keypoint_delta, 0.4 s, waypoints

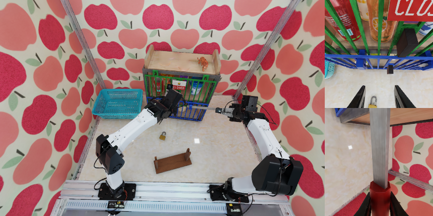R 419 657 500, 4 70 71, 10 -71 70, 27. L 38 588 495, 12 64 76, 99 -1 -16, 41. Camera 867, 0 78 62, 100 0 0

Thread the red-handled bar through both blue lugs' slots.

R485504502502481518497519481 L501499500503502499494501501
